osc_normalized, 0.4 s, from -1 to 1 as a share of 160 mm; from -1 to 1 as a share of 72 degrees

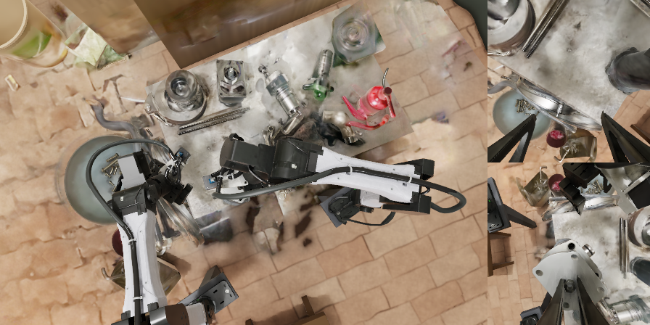R 264 -2 225, 13 40 -91, 95 -31 0, 16. L 381 144 115, 14 -35 -93, -94 -34 -1, 91. Camera 216 14 894, 11 -8 -99, -56 -83 0

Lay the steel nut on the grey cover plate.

[-0.006, 0.009, 0.001, 0.003, 0.002, -0.003, -0.09, 0.000, 0.000, 0.000, 0.000, 0.000, 0.000, -1.00]
